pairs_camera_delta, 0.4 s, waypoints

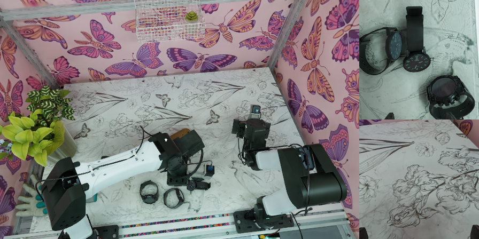R 293 5 911, 21 -53 82, 98 12 -17, 92. L 15 205 760, 23 55 80, -8 83 -55, 43. Camera 865, -2 -54 -84

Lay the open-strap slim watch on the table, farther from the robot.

R: position x=+0 y=+0 z=+0 | L: position x=+24 y=+1 z=+6 rotation rx=+1.1 ry=+1.1 rz=-2.1 grip=+1
